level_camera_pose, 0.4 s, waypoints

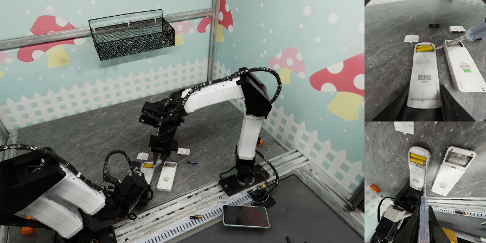R -95 649 573, -30 93 -22, 95 31 2, 14. L -161 745 536, 15 56 81, 98 -1 -18, 52. Camera 759, -1 63 78, 100 1 0
R476662393470593478595531502014 L460686384515556581598499482052

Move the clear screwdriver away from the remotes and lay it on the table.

R477653391467592477594534501000 L458686384512556582599501484012
